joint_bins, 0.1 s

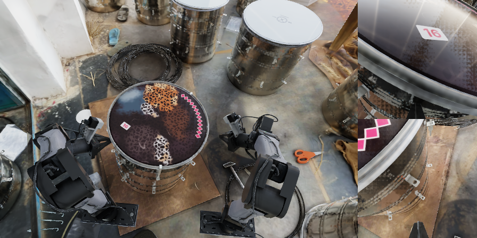R joints -18 90 51 -32 -49 -49, 331 -198 410, 43 66 -62, 70 -68 -24, 0. L joints 42 84 52 -70 61 87, 243 259 459, 51 -71 -48, -69 -67 26, 0. Camera -108 -26 1221, 53 2 -85, 8 -100 3

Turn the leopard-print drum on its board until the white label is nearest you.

128 128 128 128 128 128 0 136 136 127 122 126 141 0
